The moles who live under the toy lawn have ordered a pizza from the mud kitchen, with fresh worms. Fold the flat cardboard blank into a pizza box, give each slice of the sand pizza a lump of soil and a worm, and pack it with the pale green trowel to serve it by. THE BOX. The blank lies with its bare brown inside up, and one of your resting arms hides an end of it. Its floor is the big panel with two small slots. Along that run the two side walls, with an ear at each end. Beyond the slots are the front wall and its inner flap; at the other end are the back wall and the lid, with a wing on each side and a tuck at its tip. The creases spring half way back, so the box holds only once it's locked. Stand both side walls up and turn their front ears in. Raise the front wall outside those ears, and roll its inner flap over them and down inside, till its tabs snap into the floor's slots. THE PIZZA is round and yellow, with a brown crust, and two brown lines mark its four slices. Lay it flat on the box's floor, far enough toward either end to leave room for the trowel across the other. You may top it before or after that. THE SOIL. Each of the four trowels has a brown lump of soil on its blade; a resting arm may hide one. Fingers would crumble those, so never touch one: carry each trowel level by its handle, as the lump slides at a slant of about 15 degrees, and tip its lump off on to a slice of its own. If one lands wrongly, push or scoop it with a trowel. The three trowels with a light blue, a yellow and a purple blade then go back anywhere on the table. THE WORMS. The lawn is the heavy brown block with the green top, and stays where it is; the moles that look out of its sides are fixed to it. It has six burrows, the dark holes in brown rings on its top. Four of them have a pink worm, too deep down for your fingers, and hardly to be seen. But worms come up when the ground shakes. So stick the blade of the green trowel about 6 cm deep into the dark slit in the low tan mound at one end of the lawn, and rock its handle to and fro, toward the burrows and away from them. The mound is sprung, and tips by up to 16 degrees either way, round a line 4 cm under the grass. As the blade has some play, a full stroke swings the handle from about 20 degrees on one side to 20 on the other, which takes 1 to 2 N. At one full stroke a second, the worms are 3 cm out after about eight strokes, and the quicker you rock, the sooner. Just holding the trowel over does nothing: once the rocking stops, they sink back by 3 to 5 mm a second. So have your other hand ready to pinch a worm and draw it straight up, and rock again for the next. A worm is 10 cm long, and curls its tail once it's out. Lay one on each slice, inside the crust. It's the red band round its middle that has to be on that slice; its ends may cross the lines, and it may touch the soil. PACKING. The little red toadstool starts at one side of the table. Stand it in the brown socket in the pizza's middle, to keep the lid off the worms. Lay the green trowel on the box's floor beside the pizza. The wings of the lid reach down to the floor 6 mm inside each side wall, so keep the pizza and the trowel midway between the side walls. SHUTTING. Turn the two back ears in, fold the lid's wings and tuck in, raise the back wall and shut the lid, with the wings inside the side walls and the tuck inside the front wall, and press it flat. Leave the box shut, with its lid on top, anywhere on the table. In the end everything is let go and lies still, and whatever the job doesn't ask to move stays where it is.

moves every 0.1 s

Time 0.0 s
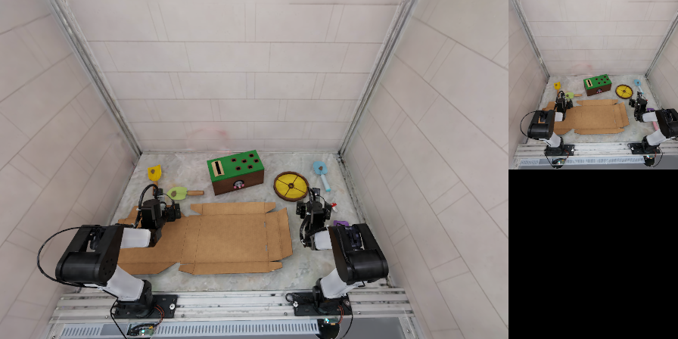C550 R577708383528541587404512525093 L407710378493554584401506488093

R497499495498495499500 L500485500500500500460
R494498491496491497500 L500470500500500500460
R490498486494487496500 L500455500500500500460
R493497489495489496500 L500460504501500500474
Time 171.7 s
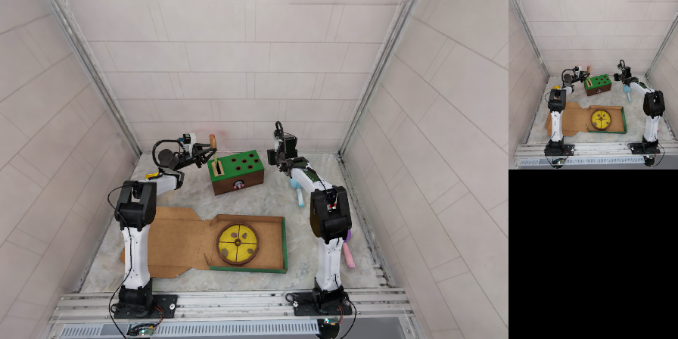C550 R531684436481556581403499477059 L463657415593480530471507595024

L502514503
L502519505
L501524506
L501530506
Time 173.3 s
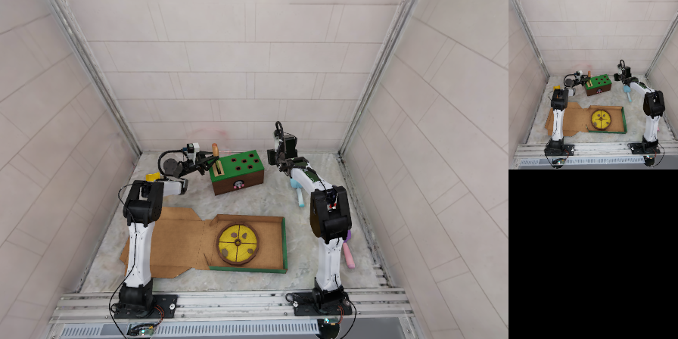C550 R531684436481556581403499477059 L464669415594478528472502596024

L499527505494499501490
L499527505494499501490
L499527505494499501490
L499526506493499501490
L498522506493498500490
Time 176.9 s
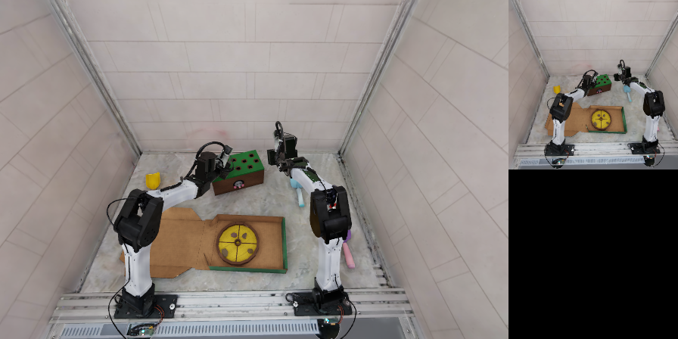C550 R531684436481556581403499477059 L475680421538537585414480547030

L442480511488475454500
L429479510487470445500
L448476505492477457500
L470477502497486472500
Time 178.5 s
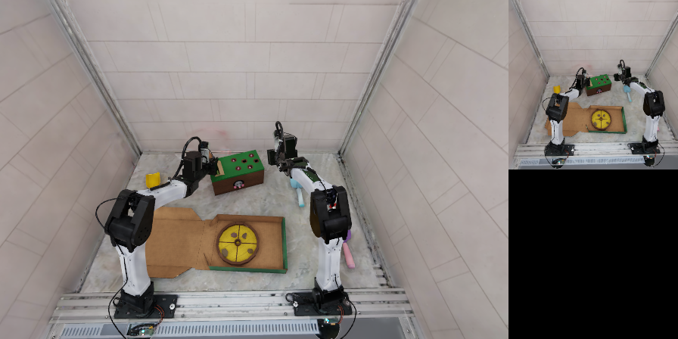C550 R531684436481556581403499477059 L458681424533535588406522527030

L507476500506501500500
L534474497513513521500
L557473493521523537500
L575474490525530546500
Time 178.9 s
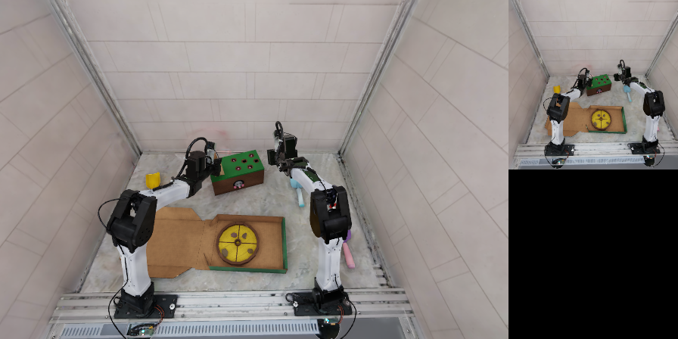C550 R531684436481556581403499477059 L467680422536535586407502538030

L558479493520524535500
L534481496514515521500
L491480503502498493500
L464479509494485470500
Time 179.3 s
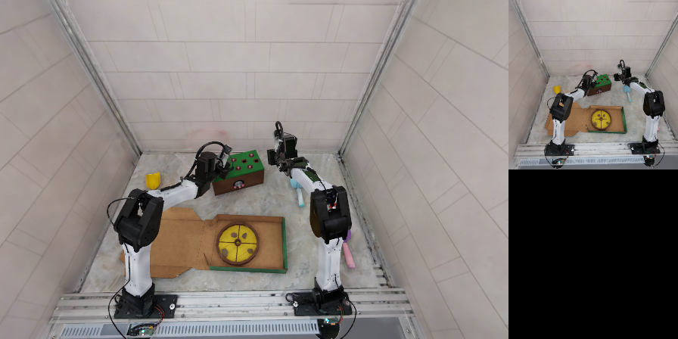C550 R531684436481556581403499477059 L475680421538537585414481547030

L443479510489476454500
L429478510487471446500
L446476505492478458500
L469477503496486472500
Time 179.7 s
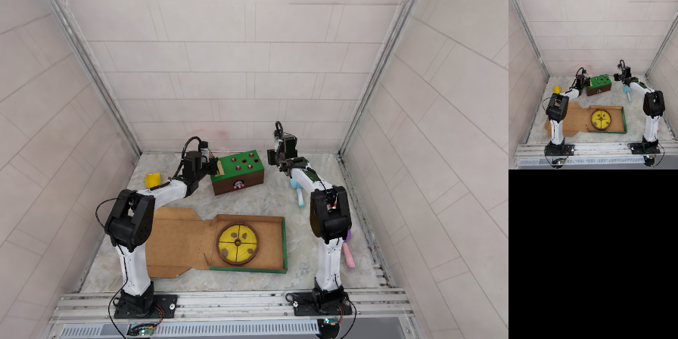C550 R531684436481556581403499477059 L458681424533535588406522526030

L508475500506501500500
L535473497514513521500
L558473493521523537500
L575474490525530546500
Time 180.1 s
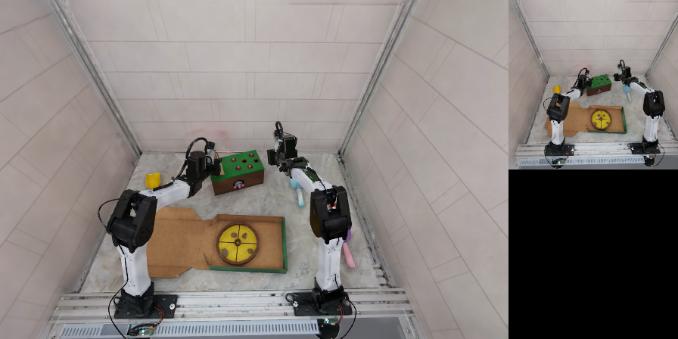C550 R531684436481556581403499477059 L467680422536535586407502538030

L558478493520524535500
L534481496514515521500
L491480503502498493500
L464479508494486470500
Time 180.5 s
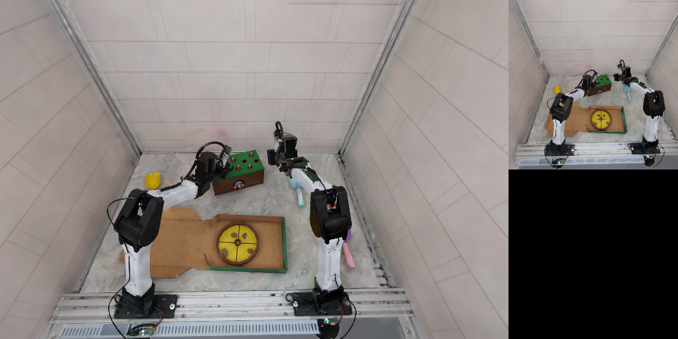C550 R531684436481556581403499477059 L475681421538537585414481547030

L443479510489477454500
L429477510487471446500
L446473506491477458500
L470472503496486473500
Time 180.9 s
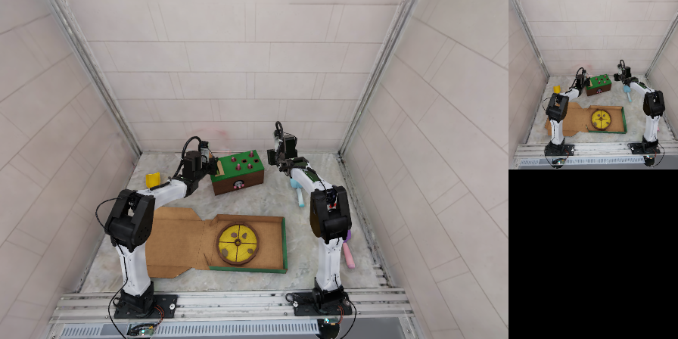C550 R531684436481556581403499477059 L458681424533535587406522527030

L514468498508503504500
L546465494517518529500
L537469496515515525500
L520476500511508511500
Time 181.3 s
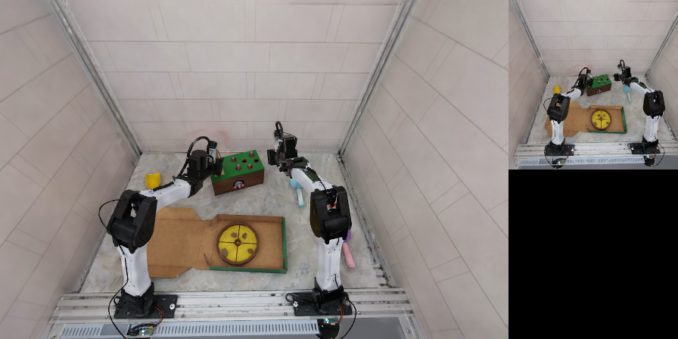C550 R531684436481556581403499477059 L467678422537536586407505537030

L501484503506501501500
L494486505505499497500
L497486504505499497500
L500486503505500497500
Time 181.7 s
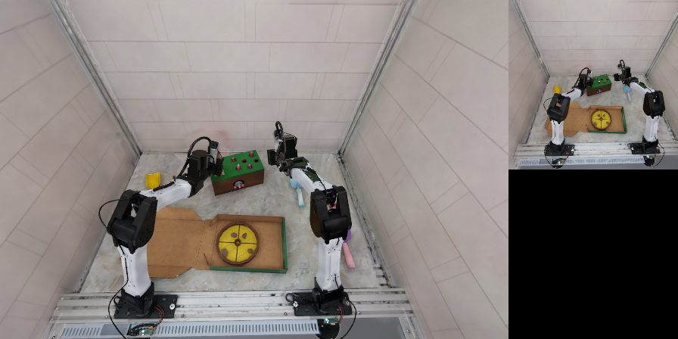C550 R531684436481556581403499477059 L467678422536535586407503537030

L500486503504500497500
L500486503504500497500
L501486503504500497500
L500486503504500497500
L500486503504500497500
L501486503504500497500
L501486503504500497500
L501486503504500497500
L500485503504500497500
L500485503504500497500
L500485503504500497500
L500485503504500497500
L501485502504500497500
L501486502504500497500
L501488502503500498500
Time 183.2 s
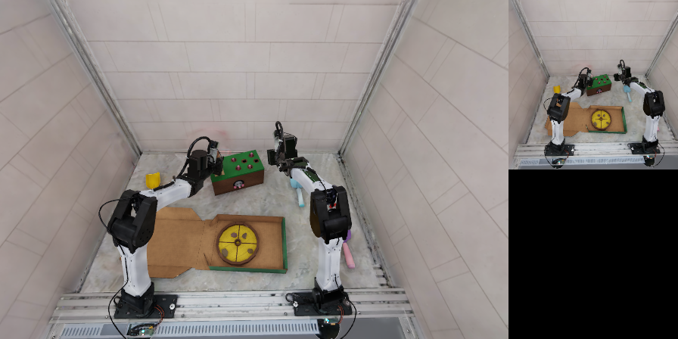C550 R531684436481556581403499477059 L467677422536534587407503537030

L501489501503500498500
R477497487501491501474 L526485496509510514500
R454494474501482501474 L552480491516521530500
R435491462502473501486 L547480492515519528500
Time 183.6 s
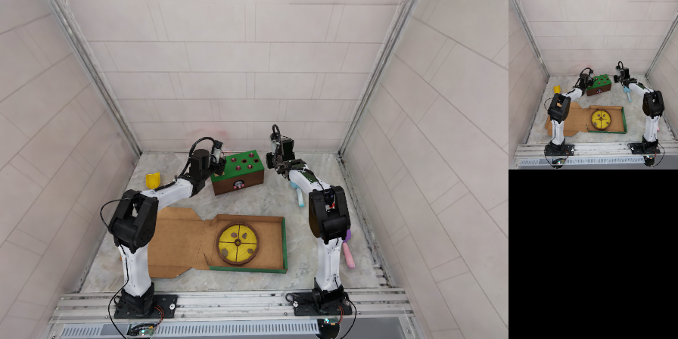C550 R524689432475559576405498470034 L472675422538533586411488544030

R424476457506468503500 L537485493510514519500
R439471468509473504500 L492492500498498494500
R456475481510480504500 L462495506489485473500
R476489495509489503500 L442495507484477457500
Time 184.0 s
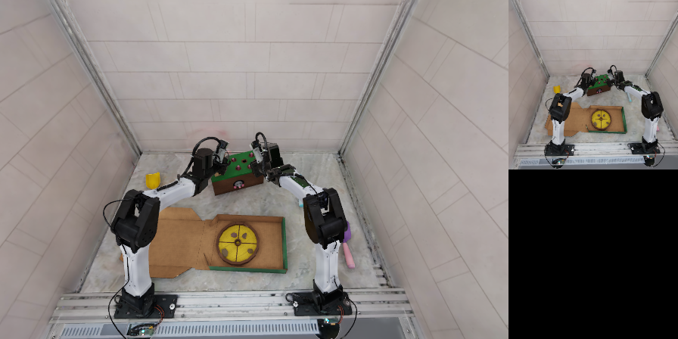C550 R504689423455557568415497447034 L471675423537533587410490542030

R487503502506494503500 L428494507482472448500
R491513506505497502500 L450484502489479459500
R490522509504497502500 L474477499497487473500
R492519506503498501500 L508474498507501501500
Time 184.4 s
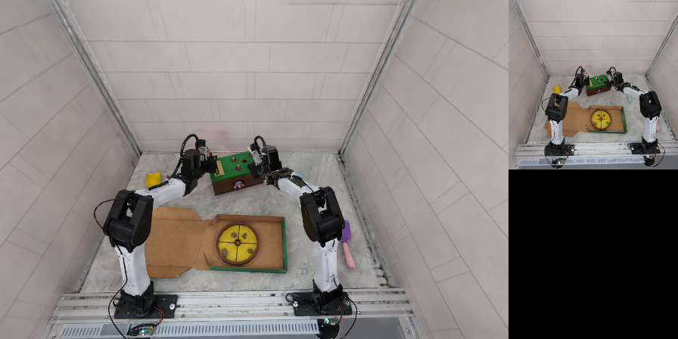C550 R502693424453555569416498445034 L458679424533535588407526525030

R493509503502498501500 L534474495514513523500
R495501500 L558473491521523539500
R496501499 L575475488525530548500
R497501499 L558483490519523537500
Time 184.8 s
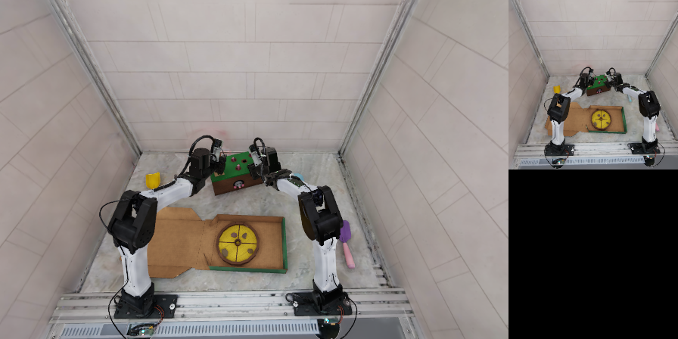C550 R501694425453554570417498445034 L473673422539532586411491544030

R496502499 L533493494511514524500
R497501499 L488497502498497497500
R497501499 L460496507489485474500
R496502499 L440496508484477458500
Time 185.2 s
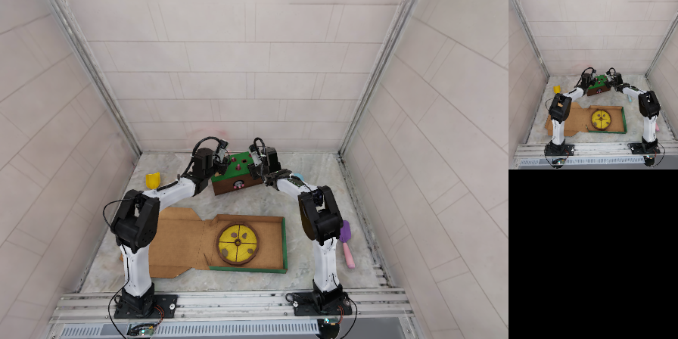C550 R501694425453554570417498445034 L471675423538533587410491543030

R496501499 L426495507482471449500
R496501499 L450485502490479460500
R497501499 L474477500497487474500
R497502499 L509476498506501501500
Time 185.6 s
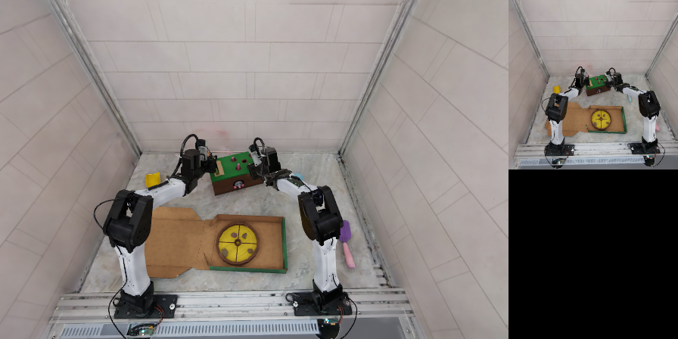C550 R501694425453554570417498445034 L457679424533535588407526525030

R497501499 L535475495514513522500
R497501499 L559474491521523539500
R497501499 L576476488525530548500
R497501499 L558483491519524537500
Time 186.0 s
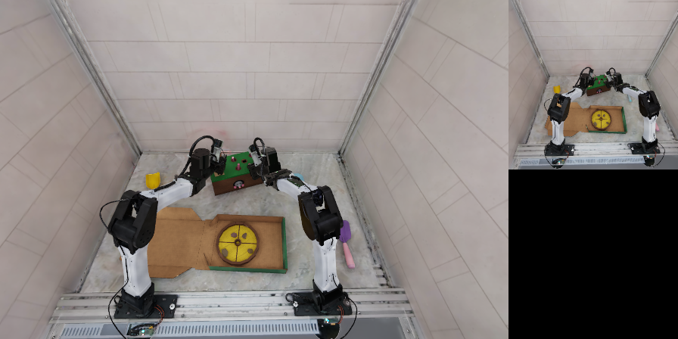C550 R501694425453554570417498445034 L473674422538532586410491543030

R497501499 L533492494511515524500
R497502499 L491495501499498496500
R497502500 L462493506490486474500
R498501500 L443494508485477457500
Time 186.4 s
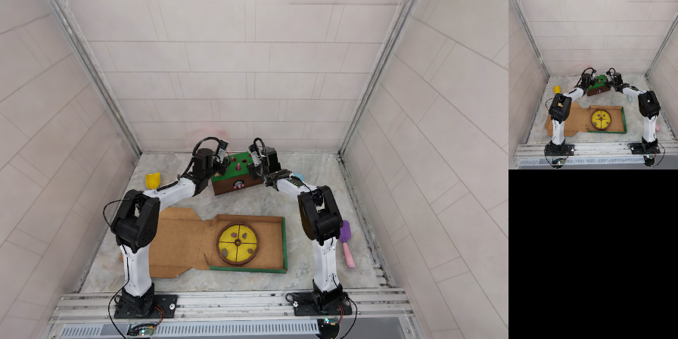C550 R501694425452553570417498444034 L471676423537534586410491542030

L427492507483471448500
L450477503490479460500
R499502499 L474464500497487475500
R499502499 L511458498508503506500
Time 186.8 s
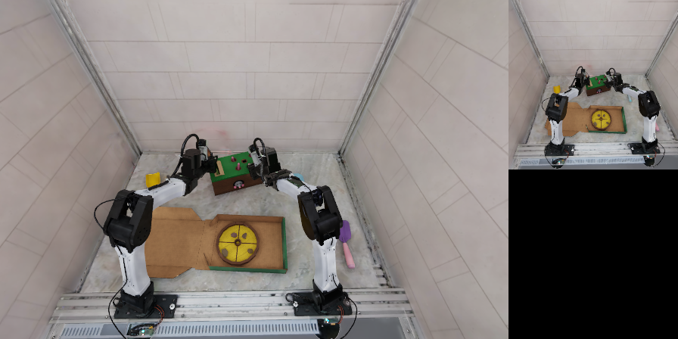C550 R501694425452553570417498444034 L458679424533536587407526525030

L545455494517518530500
L537467495516515526500
L520486496510508512500
L501502497503501504500
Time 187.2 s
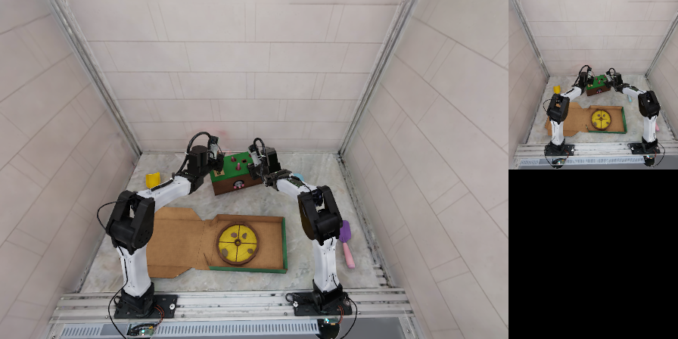C550 R500694425452553570417498444034 L468672423537533587408505538030

L494503499
L497498500
L499496500
L500497499
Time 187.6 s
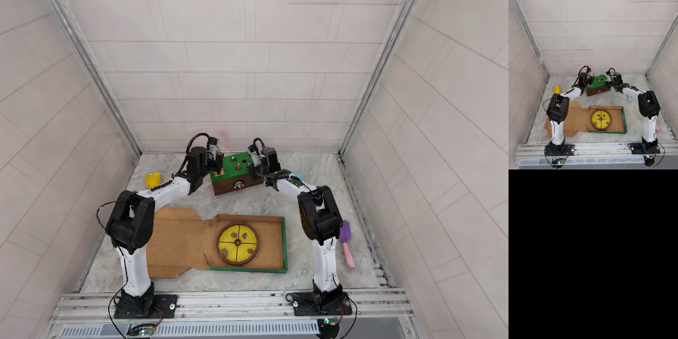C550 R500694425451553570417498444034 L467673423537533587407504537030

L500497499
L500497499
L499497499
L500497499
L500498499
L500498499
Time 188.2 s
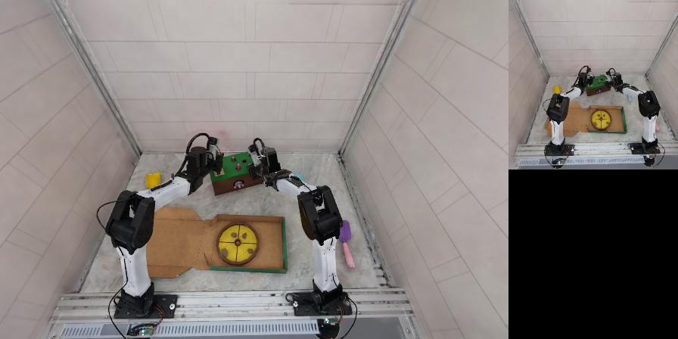C550 R500694425451553570417498444034 L467673423536532587407504537030

L500498499
L500498499
L500498499
L500498499
R500501500500500500495 L500498499
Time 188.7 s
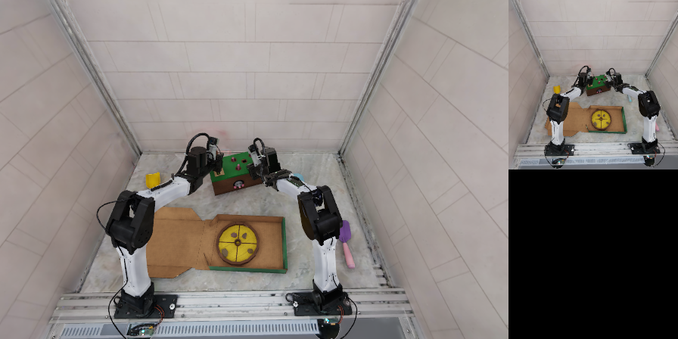C550 R500694425451553570417498444033 L467673423536532587407504537030

R500501499500500500495 L500498499
R500501499500500500492 L500498499
R501501500500500500492 L500498499
R502501500500500499492 L500497499
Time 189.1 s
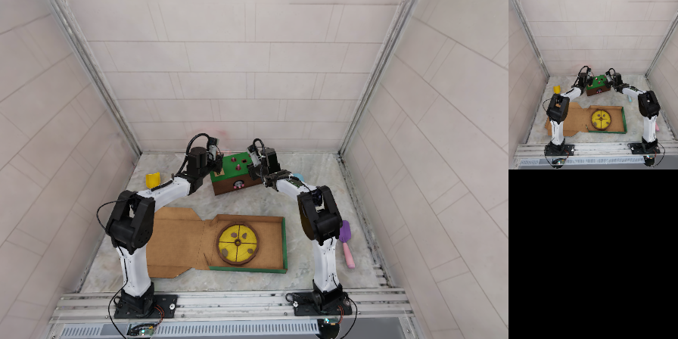C550 R499694425450552569418498443023 L467673423536533587407504537030

R503501501499501499492 L500497499
R504501501500501499492 L500496500
R505501502500502499492 L500496500
R506501502500502499493 L500496500
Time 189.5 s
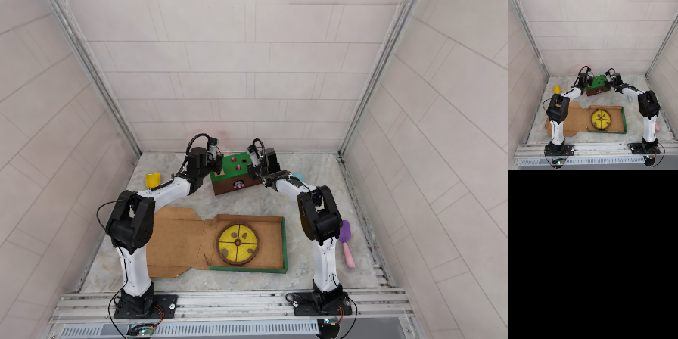C550 R499694424449552569419497442013 L467673423536533587407504537030

R506501502500502499494 L500496500
R505501502499502499495 L500496500
R505501502499502499495 L500496500
R505501502499502499495 L500496500
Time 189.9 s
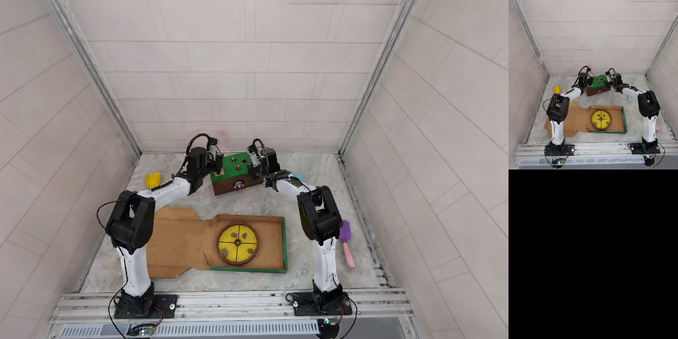C550 R499694424450552569418498442012 L467673423536533587407504537030

R505501502499502499506 L501496500
R505501502 L500496500
R505501502 L500496500
R505501502 L500496500
R504501502 L500496500
R503493501 L500496500
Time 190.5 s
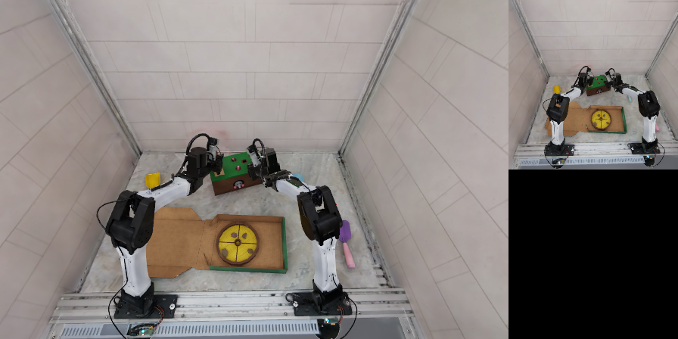C550 R499694424450552569418498442012 L467673423536533587407504537030

R502485501 L500496500
R502474501 L500496500
R502464500 L500496500
R501452500 L500497500
